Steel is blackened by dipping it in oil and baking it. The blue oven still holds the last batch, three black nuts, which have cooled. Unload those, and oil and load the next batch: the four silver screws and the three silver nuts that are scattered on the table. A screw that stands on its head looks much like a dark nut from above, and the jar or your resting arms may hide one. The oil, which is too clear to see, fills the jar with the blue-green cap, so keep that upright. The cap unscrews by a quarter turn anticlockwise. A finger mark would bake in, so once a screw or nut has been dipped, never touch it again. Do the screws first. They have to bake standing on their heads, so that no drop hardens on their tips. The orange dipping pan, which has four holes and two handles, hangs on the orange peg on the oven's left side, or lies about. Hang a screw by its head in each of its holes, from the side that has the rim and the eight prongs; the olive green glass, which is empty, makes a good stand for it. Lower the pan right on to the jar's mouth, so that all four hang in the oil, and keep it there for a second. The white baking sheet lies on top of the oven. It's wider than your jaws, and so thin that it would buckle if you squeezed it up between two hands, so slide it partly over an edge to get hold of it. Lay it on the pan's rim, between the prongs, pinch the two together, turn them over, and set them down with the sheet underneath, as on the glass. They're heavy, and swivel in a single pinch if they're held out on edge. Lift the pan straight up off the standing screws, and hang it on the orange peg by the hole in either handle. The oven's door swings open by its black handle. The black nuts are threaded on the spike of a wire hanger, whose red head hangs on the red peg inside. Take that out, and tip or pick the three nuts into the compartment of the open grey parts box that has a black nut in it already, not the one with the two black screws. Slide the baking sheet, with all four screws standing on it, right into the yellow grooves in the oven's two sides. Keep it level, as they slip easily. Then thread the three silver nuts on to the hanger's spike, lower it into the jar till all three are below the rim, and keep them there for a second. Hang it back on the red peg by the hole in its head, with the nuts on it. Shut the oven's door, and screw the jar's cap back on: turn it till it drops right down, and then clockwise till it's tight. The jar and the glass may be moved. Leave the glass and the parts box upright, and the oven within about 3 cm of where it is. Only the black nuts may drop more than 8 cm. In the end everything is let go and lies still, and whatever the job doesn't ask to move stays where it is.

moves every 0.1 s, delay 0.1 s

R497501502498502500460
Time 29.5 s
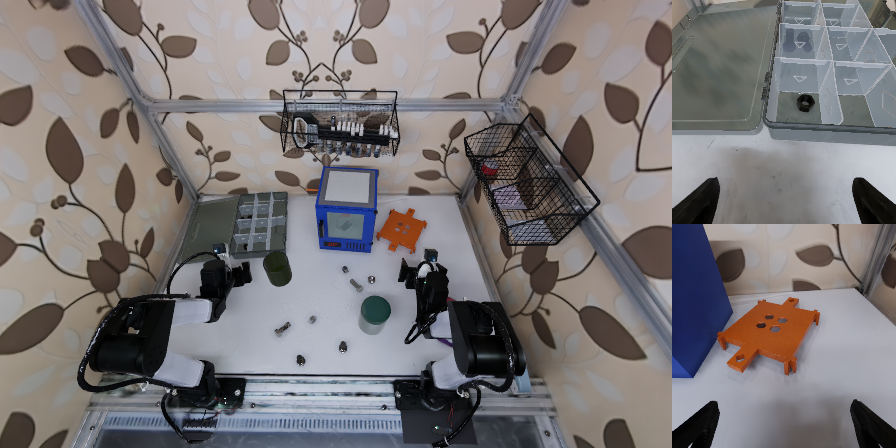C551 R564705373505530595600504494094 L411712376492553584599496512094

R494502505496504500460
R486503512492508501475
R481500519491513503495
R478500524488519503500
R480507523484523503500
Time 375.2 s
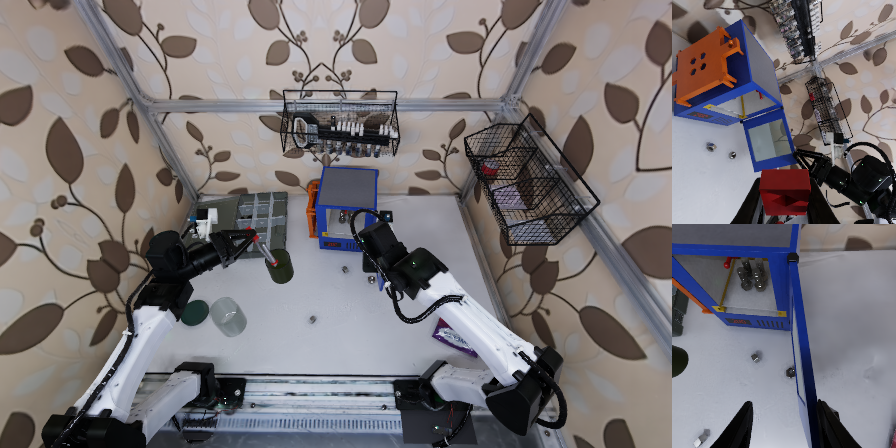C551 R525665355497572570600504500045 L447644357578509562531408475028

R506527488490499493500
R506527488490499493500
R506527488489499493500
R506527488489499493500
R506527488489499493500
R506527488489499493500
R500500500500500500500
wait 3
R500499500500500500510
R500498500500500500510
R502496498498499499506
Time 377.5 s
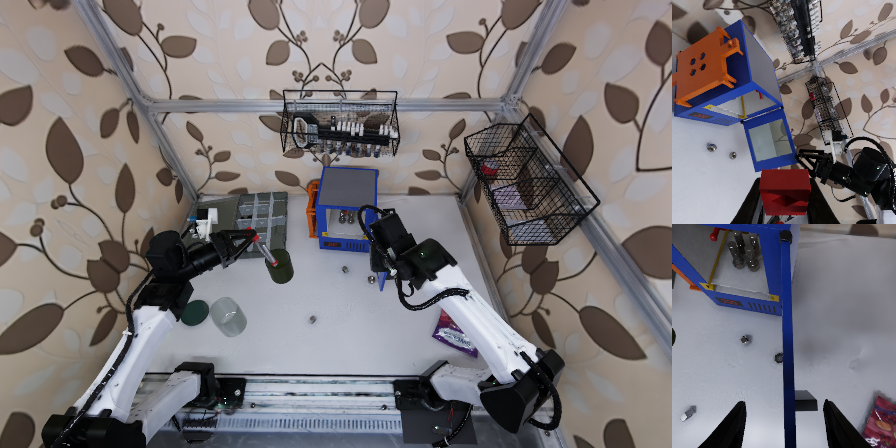C551 R530665353498580560600498507055 L447644357578509562531408475028

R500507499
R500504500503499501500
R499497501505499502500
R499494501505499502500
R500495501505500502500
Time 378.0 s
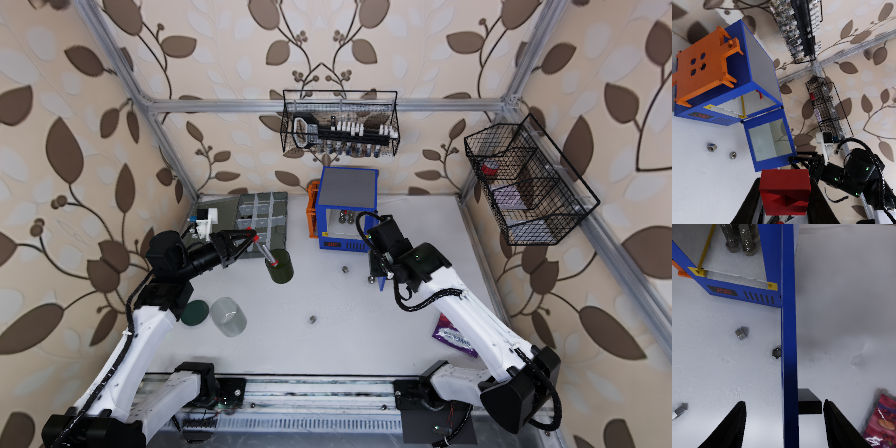C551 R530671352498581558600496508055 L447644357578509562531408475028

R500497501505500502500
R500499500504500502500
R500495501505500502500
R500491501505500502500
R500489501505500502500
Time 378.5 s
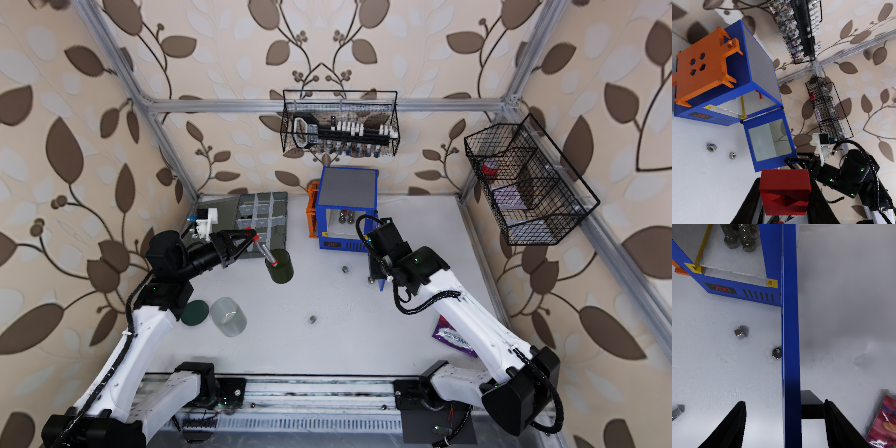C551 R530673352498581558600496508055 L447643357578509562531408475028

R500489501505500502500
R501490501504500502500
R501490500504500502500
R501491500504500501500
R500495500
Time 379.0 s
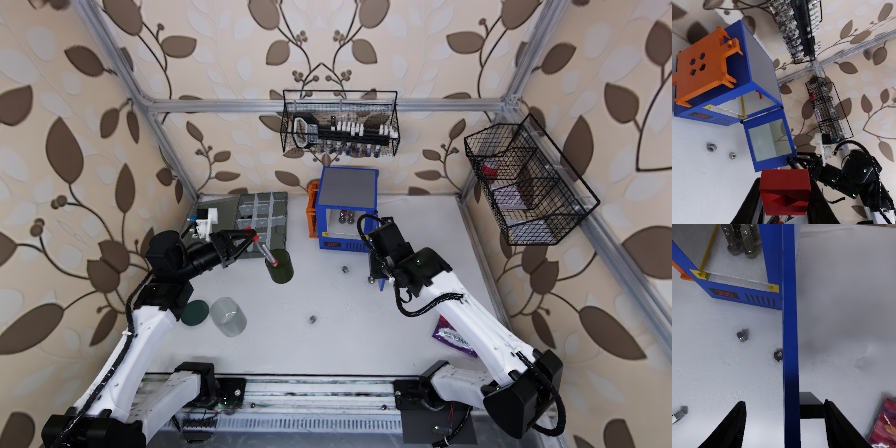C551 R530671352497579561600498508055 L447643357578509562531408475028

R500498501
hold
hold
hold
hold
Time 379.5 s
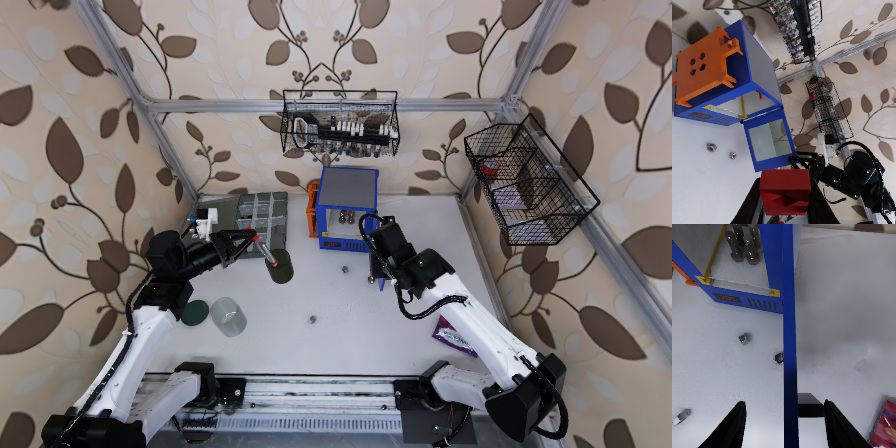C551 R530670353496578562600498508055 L447643357578509562531408475028

hold
hold
hold
hold
R500501500499500500462
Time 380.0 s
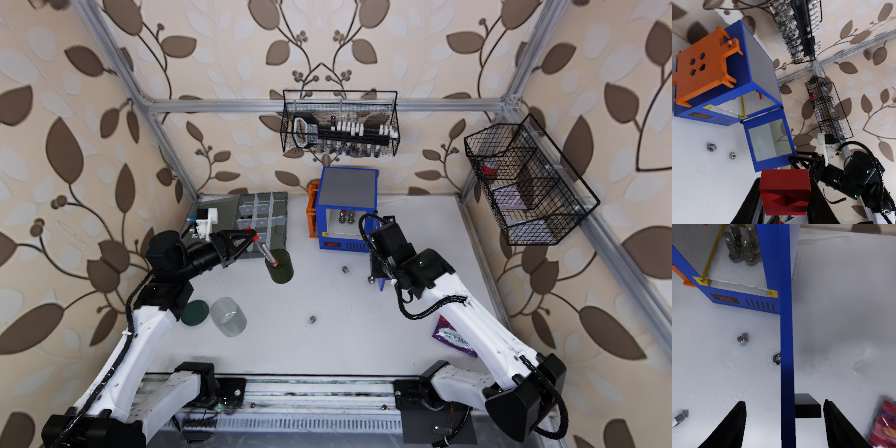C551 R530670353497578562600498507055 L447643357578509562531408475028

R500501500499500500462
R503501501499497500479
R506501501499494500500
R513501502499488500500
R518500502500483502500
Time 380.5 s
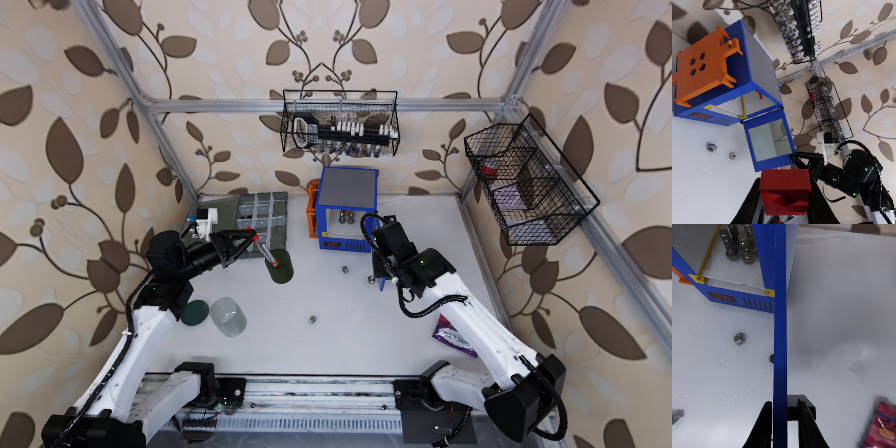C551 R533672354497579561599496510017 L447643357578509562531408475028

R520497502500479502500
R515496502501477502500
R508496501501476502500
R499496499501481502500
R497496498501483502500
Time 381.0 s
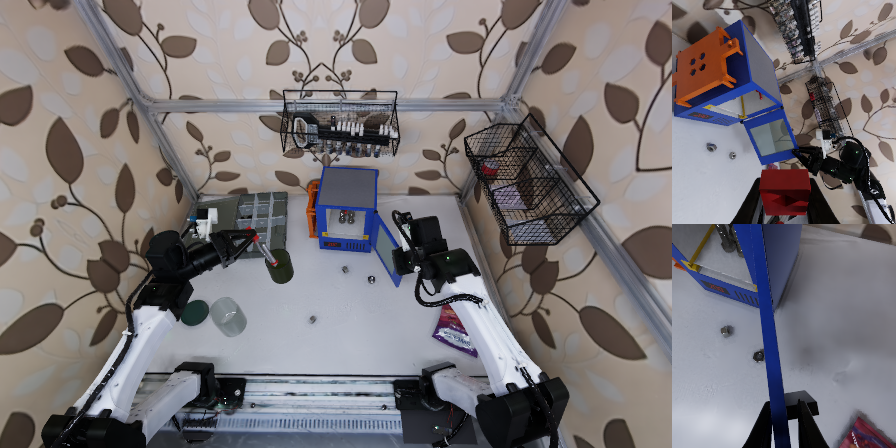C551 R543672356487579559597497525017 L447643357578509562531408475028

R497497498501485502500
R501496500500487503500
R501497500500487503500
R500497501500488503500
R500496501500488503500
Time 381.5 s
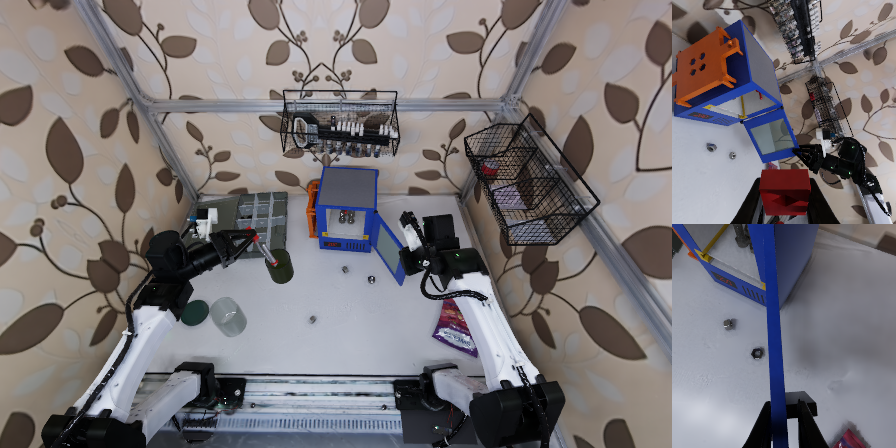C551 R546672357480579558593497538017 L447643357578509562531408475028

R499495500500490503500
R497493499500492503500
R495492498500494503500
R494492498500495503500
R494492498500496503500
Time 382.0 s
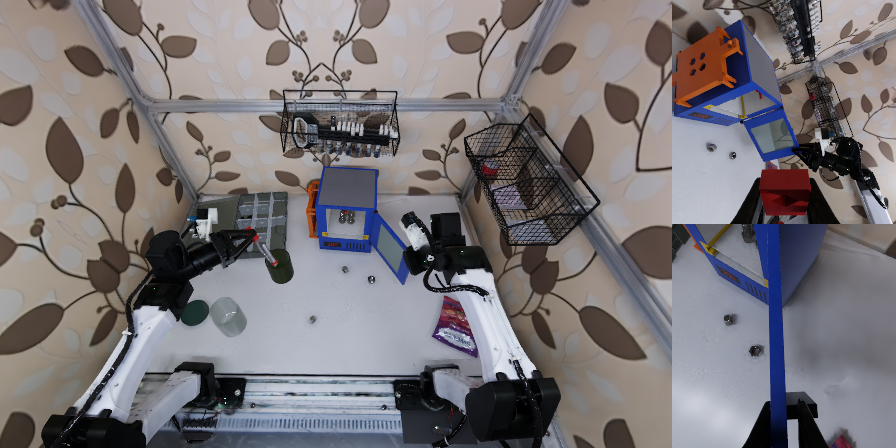C551 R548673357476579556590496544017 L447643357578509562531408475028

R494492498500497504500
R494492498499497504500
R495493498500498504500
R496497498
R497500498
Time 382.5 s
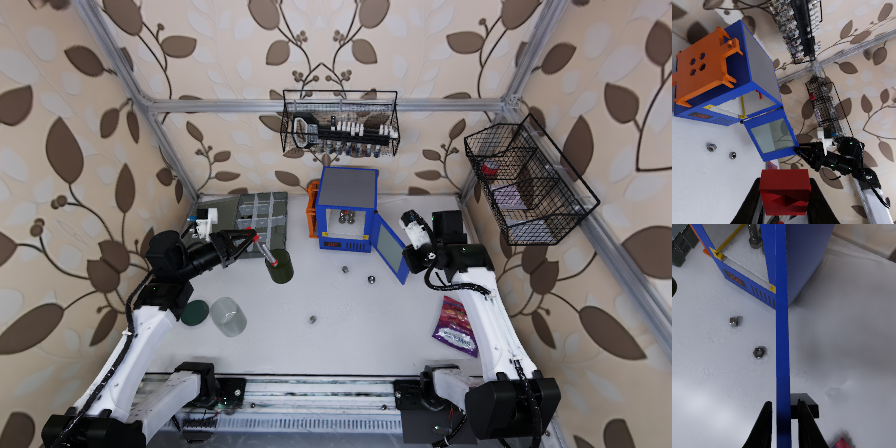C551 R546671357472579555589498546017 L447643357578509562531408475028

R499500498
hold
hold
hold
hold
R501500500500500499523
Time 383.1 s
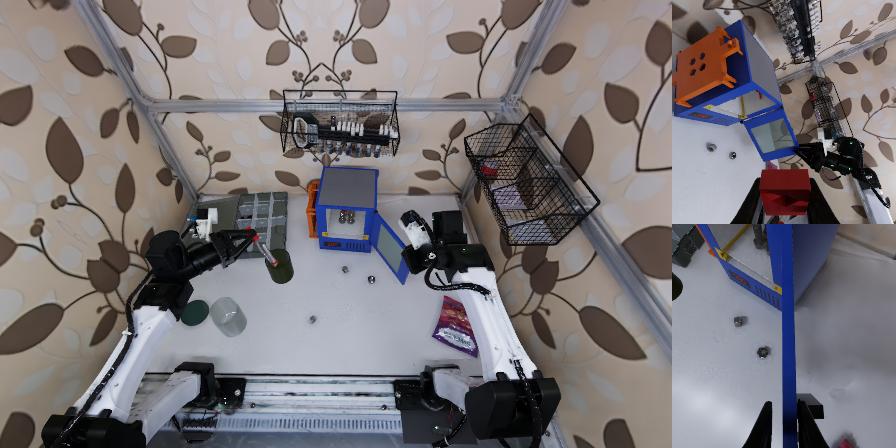C551 R546671357471579555588499547017 L447643357578509562531408475028

R501500500500500499523
R501500500500500499513
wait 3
R501499500
R501498499
R503493496
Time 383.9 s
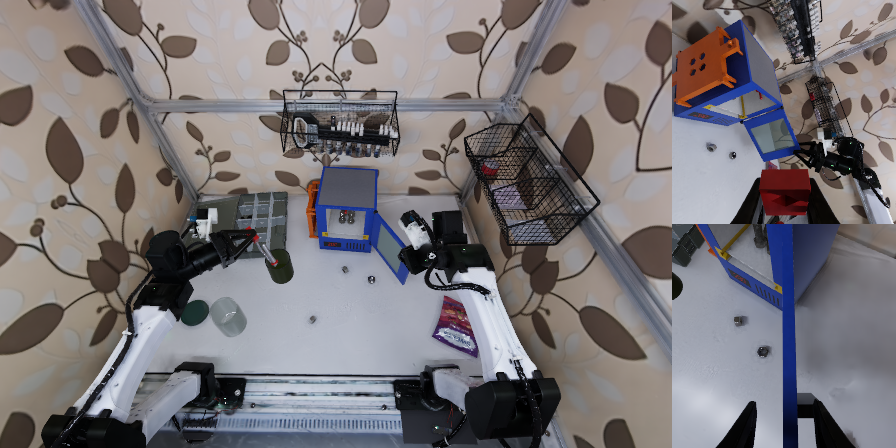C551 R546671356471579554588500547040 L447643357578509562531408475028

R505488492
R505479487
R503474482
R489477478498497498500
R477483476495495497500
